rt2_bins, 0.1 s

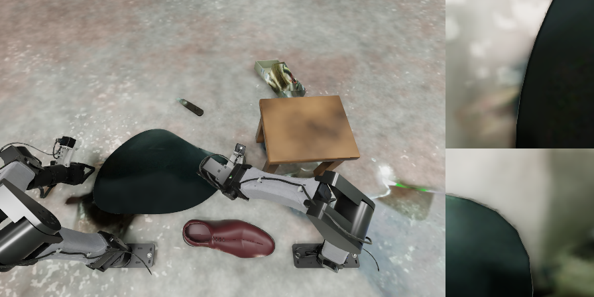R 265 -18 46, 51 0 -86, -29 -94 -17, 48. L 274 480 68, 48 -25 -84, -22 -96 16, 42. Camera -6 2 815, 43 0 -90, 0 -100 0

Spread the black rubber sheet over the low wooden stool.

0 130 128 125 127 128 128 123 129 127 125 128 128 127 136
